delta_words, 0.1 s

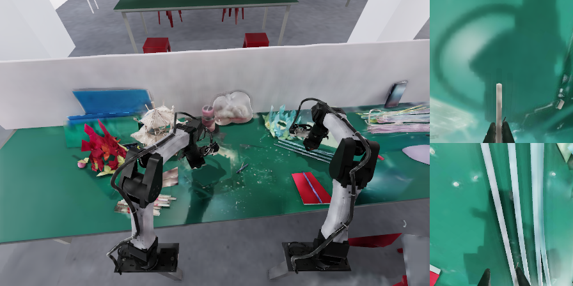R 449 753 577, 9 99 11, 58 -14 80, 18. L -83 760 482, 16 99 4, 41 -3 -91, 4. Camera 825, -1 78 63, 100 1 0

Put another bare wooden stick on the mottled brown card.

R left 24 up 12 away 1 tipaway 1 cw 7 open 1 L left 36 up 15 near 2 tipaway 2 cw 2 tipright 2 close 3
